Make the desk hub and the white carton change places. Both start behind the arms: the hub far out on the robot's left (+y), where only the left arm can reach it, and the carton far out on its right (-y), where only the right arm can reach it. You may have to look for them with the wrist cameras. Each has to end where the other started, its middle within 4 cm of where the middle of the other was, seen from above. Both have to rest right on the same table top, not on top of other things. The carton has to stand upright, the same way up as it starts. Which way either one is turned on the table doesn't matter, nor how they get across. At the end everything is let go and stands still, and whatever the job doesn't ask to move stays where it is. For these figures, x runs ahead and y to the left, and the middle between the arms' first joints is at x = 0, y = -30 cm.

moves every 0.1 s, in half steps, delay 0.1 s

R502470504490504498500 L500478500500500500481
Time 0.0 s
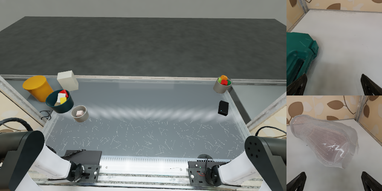C549 R418657190478534409403500523095 L580664185515551415401503485094

R502438506480508498500 L500458498500500500481
R508398516464512495500 L508428502498496502490
R512372522454514491500 L516406502494492502500
R513372534450516487500 L538406517496484504500
R509374542450518483500 L557416533500478504500
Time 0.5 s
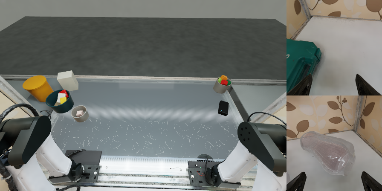C549 R421640192476515404404508525095 L581651185516547413402501483077

R505380550450520481500 L577430551504470506500
R503376556450520477500 L583436563506466508500
R495390556454518477500 L581456569508464510500
R491404556460516479500 L573474571510466510500
R489420552466514481500 L567488571512468512500
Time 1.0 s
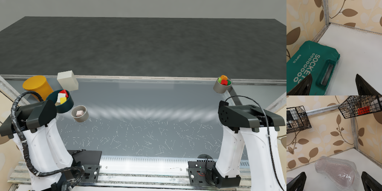C549 R424617202470489405407527526095 L597638196531547418407497463077

R489428552468512481500 L563494575512468512500
R487430554468510481500 L561490575508468512500
R487432554470510480500 L557488575506468512500
R489450540478508486500 L537490553504478510500
R485450542480508484500 L533492555504478510500
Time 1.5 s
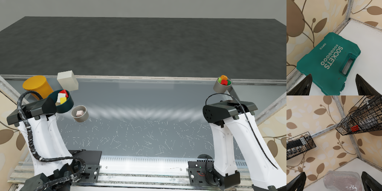C549 R423604212464474411413544523095 L610637210546554429418494443077

R481446548478508484500 L535494561504476512500
R481438558474506482500 L543492573504470512500
R471432564470508478500 L543490579502466512500
R463434565472510478500 L535494579502468512500
R459440561476510480500 L531496578504470512500
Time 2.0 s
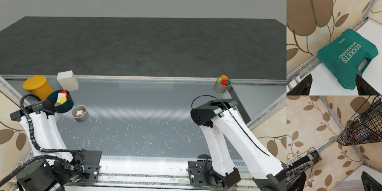C549 R419594222457464417420558516095 L619638224555559441431492428077

R455438563474512478500 L527498578504470512500
R451436565474512478500 L523498576504470510500
R451436565474512478500 L521498574502470510500
R445438569474514478500 L517498574502470510500
R445440569476514478500 L515498574502468510500
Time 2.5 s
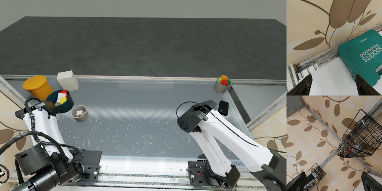C549 R410584234445457428431572510095 L626639240563565457451491414077

R445444567476514480500 L511496572502470508500
R445446571476514480500 L509496572502470508500
R445450571478514480500 L507496572502470508500
R445454573478514480500 L505496570502470506500
R459466555486510488500 L499494544502482504500
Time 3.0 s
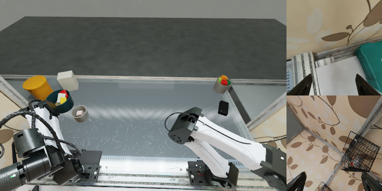C549 R400575247434454441443582500095 L629641255567569474474490404077

R461468555486510488500 L497492542502482502500
R459468559488512488500 L499492548504480504500
R453462569484514486500 L501492562504474502500
R463470557488512490500 L501490548502480502500
R463472561488512488500 L497490542502484502500
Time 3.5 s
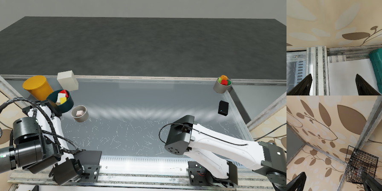C549 R392570259425455451453588490095 L630643266568572488492491401077

R463474563488512488500 L495490544504482502500
R457468577486514484500 L497490554504476502500
R469474559490512490500 L497490542504482500500
R477476550494508490500 L495490544504482500500
R481478542496506492500 L495488546504482500500
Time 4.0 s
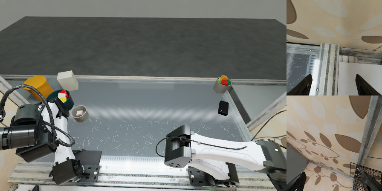C549 R384566273417457465462590480095 L629644275566575499507493401077

R473476558492506488500 L495488554504476500500
R479480546496506492500 L497486540504484498500
R477482554494508490500 L497488538504486500500
R475484562492510490500 L497488544506482500500
R469480581488510486500 L497488554506478502500
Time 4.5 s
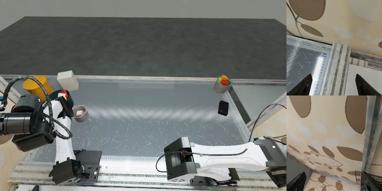C549 R379562284412462473470591471095 L628644285564576511524494403077

R475484566492508490500 L499488542506484502500
R475488570492510490500 L499488544506482502500
R477490570494510490500 L501488548506482500500
R475488584490510486500 L503486558506478500500
R481488570494510490500 L505484548506482498500
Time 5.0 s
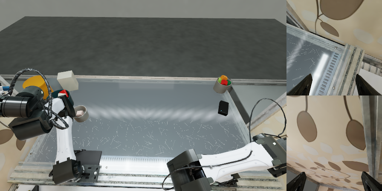C549 R374560299407468482478588458095 L627645296558578524541498409077

R483492570496508490500 L509482548506484496500
R485494570496508490500 L511480556506482496500
R483494584494508488500 L511480570508478496500
R487494568498508492500 L513480556508484496500
R489498568498506492500 L515480560508486494500
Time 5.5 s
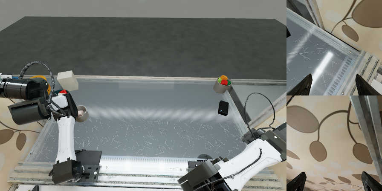C549 R370559315403476491484583446095 L626646307550580533555500417077

R491498570498506492500 L515478572508482494500
R491498586494506490500 L513478588508478494500
R493498570498506492500 L515478570510484494500
R495502568498504492500 L517478572510486494500
R495504568500504492500 L517478578510486494500
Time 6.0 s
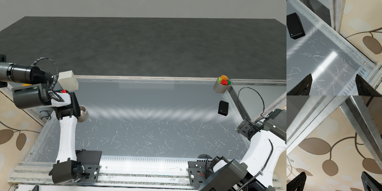C549 R368560330402482497489575435095 L626648319543581540566502425077

R495504580498504490500 L516478596512482494500
R497502566502504494500 L515478580512486494500
R501500562502504494500 L515482578512488494500
R503500560504502494500 L515478584512488492500
R503502572500502492500 L514482600512484492500
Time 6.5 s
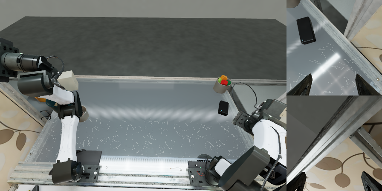C549 R367563346401489501492565425095 L627650334537581546576503435077

R505496554506502496500 L513484580512488492500
R507494546508502496500 L513484578512490492500
R509490542510502496500 L511486584512488492500
R509494558506502496500 L510490600512484492500
R509486538512502498500 L509490580512488492500
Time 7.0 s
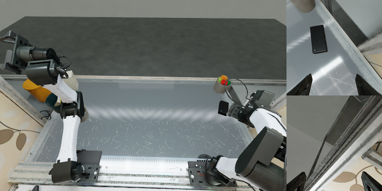C549 R367568363400495504494552415095 L626653350531580551583503444077

R511484532512500498500 L509492580512490492500
R511482532512500498500 L509494580512488492500
R511482538510500498500 L509498586512486492500
R510480526514502498500 L509496572510490492500
R510476518516500500500 L507492556510492492500
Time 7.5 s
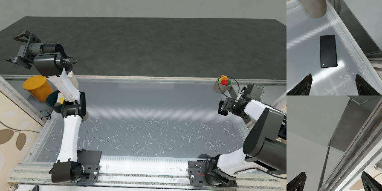C549 R368573375400499507494542409095 L626657362528579554587503450077

R510474510516500500500 L507488546510492492500
R510474508516500500500 L509490538508494494500
R508472504518500500500 L509492534506494494500
R508470500518500500500 L507492532506494494500
R508470496518500500500 L504490528506494494500
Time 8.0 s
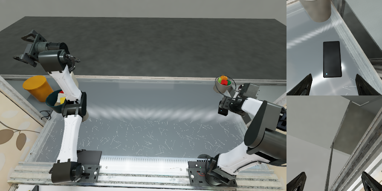C549 R369575381400501508493538408095 L627659367528578556588502453077

R508470496518500500500 L504490526506494494500
R508472496516498502500 L504490526504494494500
R508474498514498502500 L504492526504494496500
R508470492516498502500 L504488524504496496500
R506470492518498502500 L504486520504496496500
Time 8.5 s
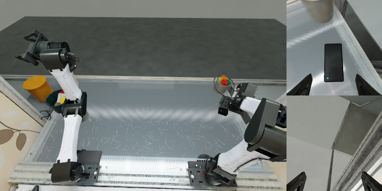C549 R369576383400502508493536407095 L627660369528578557589502454077

R506466488520498502500 L504486516506496496500
R506466484522498502500 L504486516504498496500
R506464484522498502500 L504488514504498496500
R506464482522498502500 L504488512
R504466484522498502500 L502490510
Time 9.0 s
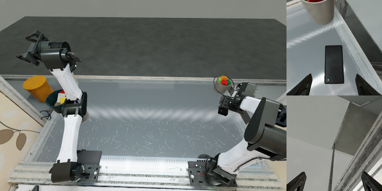C549 R369576383400502508493536407095 L627659370528577558589501455077

R502472488520498502500 L502492508
R500482494516500502500 L500496504
R500492500510500500500
hold
hold
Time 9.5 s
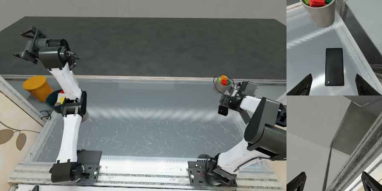C549 R370572382400500507494544410095 L627658371528576559590501456077

hold
hold
R502510520492502498500 L502516504
R507520538484502498500 L506532510
R509532554478504496500 L508556514
